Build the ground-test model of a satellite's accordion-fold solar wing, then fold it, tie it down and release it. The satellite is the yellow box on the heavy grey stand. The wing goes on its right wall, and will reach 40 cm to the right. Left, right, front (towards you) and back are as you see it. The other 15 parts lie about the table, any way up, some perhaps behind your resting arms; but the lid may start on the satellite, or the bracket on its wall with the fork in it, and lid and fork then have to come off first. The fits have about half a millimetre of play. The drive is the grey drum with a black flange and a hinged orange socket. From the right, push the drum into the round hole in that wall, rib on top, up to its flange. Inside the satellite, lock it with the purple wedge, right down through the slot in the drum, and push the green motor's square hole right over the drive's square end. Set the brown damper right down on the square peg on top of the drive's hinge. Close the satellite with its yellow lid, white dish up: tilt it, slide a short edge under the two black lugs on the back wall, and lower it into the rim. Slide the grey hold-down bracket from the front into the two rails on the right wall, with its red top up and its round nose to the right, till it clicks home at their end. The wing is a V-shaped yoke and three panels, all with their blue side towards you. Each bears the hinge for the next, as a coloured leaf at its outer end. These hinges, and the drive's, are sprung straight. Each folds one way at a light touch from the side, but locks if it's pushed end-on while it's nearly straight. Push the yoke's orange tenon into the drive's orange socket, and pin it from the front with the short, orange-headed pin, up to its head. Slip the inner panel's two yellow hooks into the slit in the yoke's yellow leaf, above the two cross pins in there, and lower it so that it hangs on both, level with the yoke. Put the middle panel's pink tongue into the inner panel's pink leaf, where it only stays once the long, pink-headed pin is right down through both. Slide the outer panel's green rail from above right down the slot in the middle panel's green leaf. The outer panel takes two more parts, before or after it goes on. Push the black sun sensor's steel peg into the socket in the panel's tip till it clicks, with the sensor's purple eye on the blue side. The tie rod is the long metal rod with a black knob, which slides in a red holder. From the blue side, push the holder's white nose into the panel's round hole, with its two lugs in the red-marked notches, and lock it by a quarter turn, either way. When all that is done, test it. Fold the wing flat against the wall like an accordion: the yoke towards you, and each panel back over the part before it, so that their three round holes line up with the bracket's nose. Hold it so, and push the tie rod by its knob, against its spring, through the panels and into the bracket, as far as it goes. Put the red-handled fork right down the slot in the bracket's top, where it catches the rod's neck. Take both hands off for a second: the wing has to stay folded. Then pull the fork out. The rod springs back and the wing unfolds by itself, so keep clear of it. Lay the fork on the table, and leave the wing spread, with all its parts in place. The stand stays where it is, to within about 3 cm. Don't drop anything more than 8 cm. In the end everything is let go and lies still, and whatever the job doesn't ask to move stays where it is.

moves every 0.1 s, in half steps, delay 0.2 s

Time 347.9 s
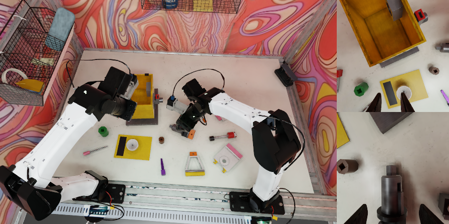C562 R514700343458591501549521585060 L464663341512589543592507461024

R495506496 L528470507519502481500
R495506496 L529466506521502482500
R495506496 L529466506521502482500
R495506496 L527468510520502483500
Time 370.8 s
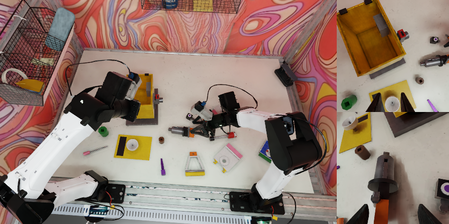C562 R526703341417556502524531592058 L471658341524582552591499460024

R499496481494496505500
R499496481495496504500
R498496484495498504500
R498496484495498504500
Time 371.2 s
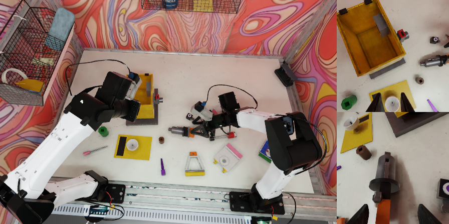C562 R526703340417556502523532592058 L471658341524582552591499460024

R500496483495498504500
R498496484495496504500
R498494484496496505500
R497494485496496505500
R498494487495498504500
R498494487
R499494486
R499494486
R499494486
R498494487
R499494486
R498494487
R498494487
R498494487
R498494487
R499494488
R499494488
R499494488
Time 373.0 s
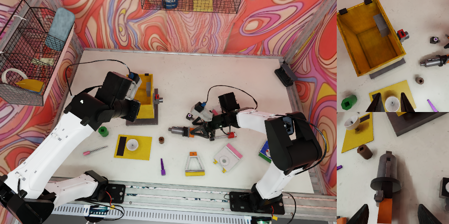C562 R526704340417556501523533592058 L471658341524582552591499460024

R499494488
R499494488
R499494488
R498494491
R498492494
R499492496
R500494497
R499494498
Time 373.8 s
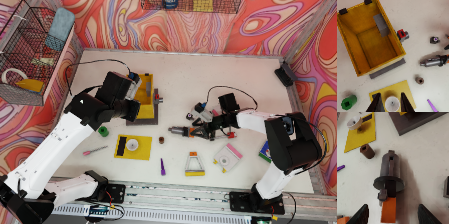C562 R526704338416555500522535591058 L471658341524582552591499460024

R499494498
R500494500
R500494500
R499494498
R500494500
R500494500
R500494500
R506496501511502504516
R514498502520504510516
R518496501531506515509
R519488509541508519500
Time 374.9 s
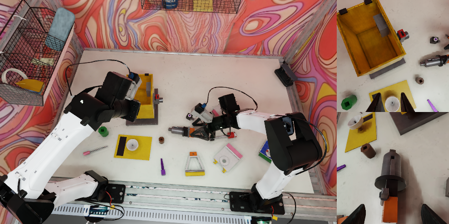C562 R526704337416554500522535591069 L471658341524582552591499460024

R517478513547510520500
R513470515551508522500
R499470523543506518500
R490472530535504514500
